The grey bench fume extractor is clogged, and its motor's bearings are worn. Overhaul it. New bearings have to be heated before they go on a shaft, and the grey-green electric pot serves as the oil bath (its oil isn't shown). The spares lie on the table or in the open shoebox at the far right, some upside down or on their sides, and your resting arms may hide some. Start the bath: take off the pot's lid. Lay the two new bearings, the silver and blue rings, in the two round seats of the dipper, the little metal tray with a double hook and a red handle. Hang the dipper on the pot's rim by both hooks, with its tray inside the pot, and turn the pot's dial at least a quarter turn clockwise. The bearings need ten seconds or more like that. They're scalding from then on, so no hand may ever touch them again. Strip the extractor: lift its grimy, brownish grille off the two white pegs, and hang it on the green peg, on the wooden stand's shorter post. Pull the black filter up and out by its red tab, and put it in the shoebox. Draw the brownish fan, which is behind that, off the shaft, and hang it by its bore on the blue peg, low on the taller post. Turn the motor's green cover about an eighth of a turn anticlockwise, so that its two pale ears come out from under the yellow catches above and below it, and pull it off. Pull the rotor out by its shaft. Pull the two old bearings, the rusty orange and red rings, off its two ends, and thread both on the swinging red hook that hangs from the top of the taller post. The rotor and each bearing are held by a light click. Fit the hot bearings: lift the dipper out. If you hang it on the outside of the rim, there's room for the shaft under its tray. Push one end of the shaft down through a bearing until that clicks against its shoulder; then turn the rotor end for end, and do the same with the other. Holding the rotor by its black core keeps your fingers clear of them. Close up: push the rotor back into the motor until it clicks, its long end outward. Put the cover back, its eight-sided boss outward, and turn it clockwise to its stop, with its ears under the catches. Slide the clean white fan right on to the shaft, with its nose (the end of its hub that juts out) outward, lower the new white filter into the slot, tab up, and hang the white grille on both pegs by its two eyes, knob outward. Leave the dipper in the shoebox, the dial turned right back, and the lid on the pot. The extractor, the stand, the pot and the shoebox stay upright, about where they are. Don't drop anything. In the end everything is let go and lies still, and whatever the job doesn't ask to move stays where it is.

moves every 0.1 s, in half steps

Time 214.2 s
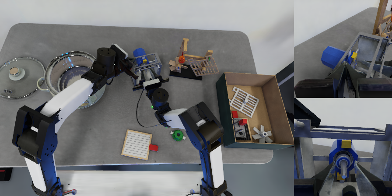C564 R508685374470499596596499530029 L496671375559545567573505432000

L489572477476500512500
R506502477 L489556477476500512500
R514500454 L490538479476500512500
R524500433493500498520 L481516469477500511500
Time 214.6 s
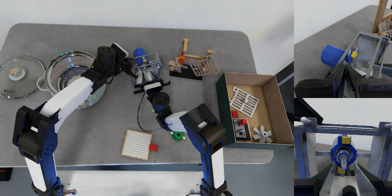C564 R510685369470500595595499530034 L496671374558548565573504432000

R530500424487500496520 L472494460481500510500
R540508414462498487512 L459480443486498508500
R550520407438496476500 L449468433493496504500
R555530402426494472500 L443474416501492499500
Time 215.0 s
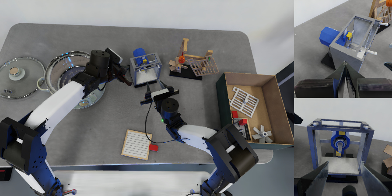C564 R518682353471524593595497531049 L488671362554559560574500433000

R555548396419494468500 L445472406510488493500
R557556389414492466500 L445476403514486492500
R560548386416494467500 L446474404514486492500
R561542385417494469500 L446474404516486490500
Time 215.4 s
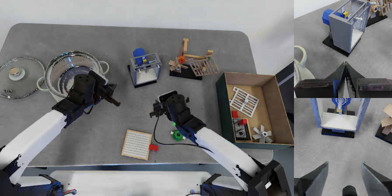C564 R527686335476569568593495537050 L476672341550557566580501439000

R563538384417494469500 L448476403516486490500
R563532381417494469500 L446478402514486492500
R563526378418494470500 L446478402514486492500
R558524388426494472500 L449480410511486492500
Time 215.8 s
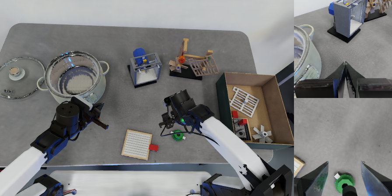C564 R539690316491596527591497540050 L466673321545552573584502446000

R551518400434494475500 L455484419510488493500
R534524431456496484500 L468484444507490493500
R519530456473498492500 L478484466507494493500
R506532480487498498500 L490482487507496496500
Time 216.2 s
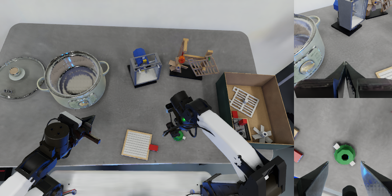C564 R544695305501600503591498542050 L460673310542550576587501451000

R502532490494498500500 L497478497507498496500
R500520497 L500476503507498496500
R499508499 L503474503509500494500
L503474503509500494500
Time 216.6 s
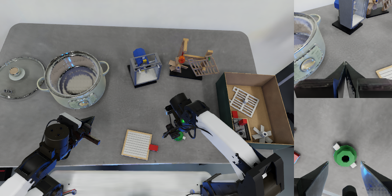C564 R544698305501600502590499543050 L459673310541550576587501451000

R500502497 L503472503509500494500
R501502496 L501478504507500496500
R501502496 L501484504506500497500
R500500497 L501490501
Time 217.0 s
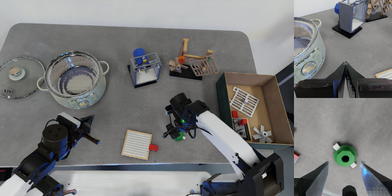C564 R544698305500600502590499543050 L460671310542547577587501451000

L500494500
hold
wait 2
R506508497497504500500
R511516495496506499500
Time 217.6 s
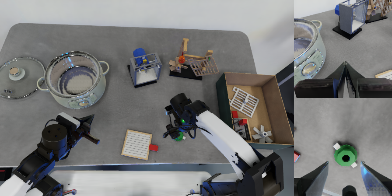C564 R545699304500600500590500543050 L460670310542547578587501452000

R509526494496506499500
R504530499
R499534501
R497534503
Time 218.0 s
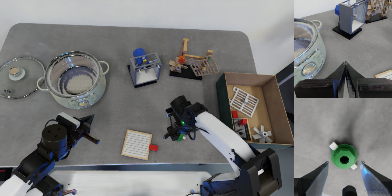C564 R546704303501600498591500541050 L460670310542547578587501452000

R497528503
R499520504
R500512503
R499510501
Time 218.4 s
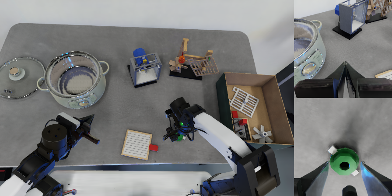C564 R546708304501600499591500541050 L460670310542547578587501452000

R500506500
hold
R500502500501500501460
R500502500501500501460
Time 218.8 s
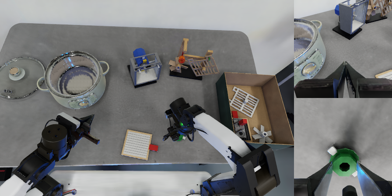C564 R546708304501600499591500541036 L460670310542547578587501452000

R500500500500502500463
R499500501500502500465
R499500501500500500465
R500500500500500500465
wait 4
R500478500
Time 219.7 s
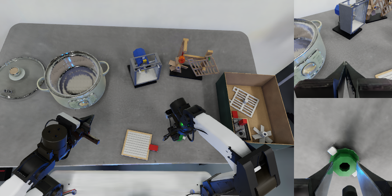C564 R546708304501600499591500541036 L460670310542547578587501452000

R500456500
R488446517515500505490
R478450532530502510490
R465460562551504518490
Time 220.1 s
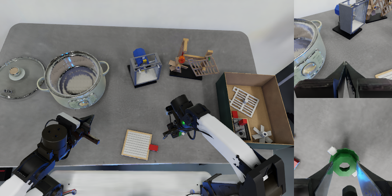C564 R543699308495599511591500541036 L460670310542547578587501452000

R455470586565506524490
R447474595572506525490
R445470601574506528490
R445464604576506530490
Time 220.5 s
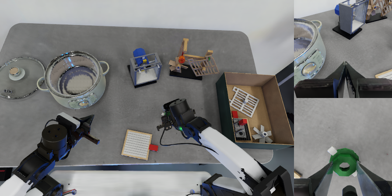C564 R534697322481585550592498539036 L460670310542547578587501452000

R445460604579508530490
R445456604579508530490
R446454602577508531490
R447448601580508531490
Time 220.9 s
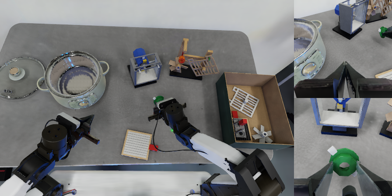C564 R523694340472551581594498534036 L460670310542547578587501452000

R449446597581506532490
R455444583576506530490
R461444571567506527490
R472452558548504518490
